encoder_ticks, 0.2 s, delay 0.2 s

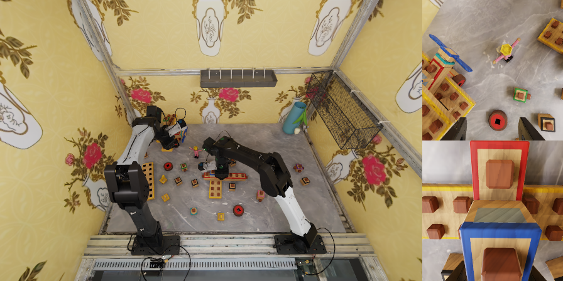R joints 45 134 116 -73 1 -44, 321 15 63, 0 -2 -100, 100 -2 0, 47. L joints 0 103 96 -59 20 56, 425 250 213, 39 -33 -86, -83 -54 -17, 48. Camera -141 58 882, 65 1 -76, 0 -100 -2
2562,3574,3373,1217,2056,1552,47,2046,3215,3146,1374,2271,2680,48

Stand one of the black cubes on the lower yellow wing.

2544,3535,3445,1126,2055,1561,47,2038,3213,3128,1370,2260,2676,63
